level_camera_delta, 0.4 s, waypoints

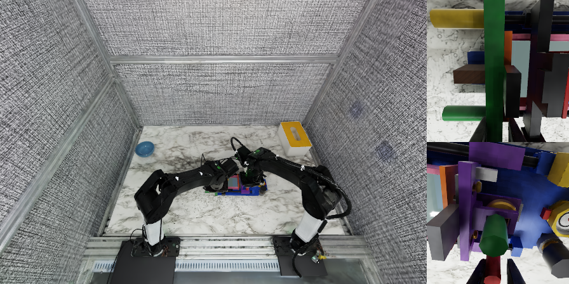R 169 815 393, 0 100 -1, 99 0 12, 20. L 10 827 387, 1 97 23, 100 0 -1, 19. Camera 897, -1 77 64, 100 1 0

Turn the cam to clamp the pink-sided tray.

R501500501500500500501 L498505500500500502481
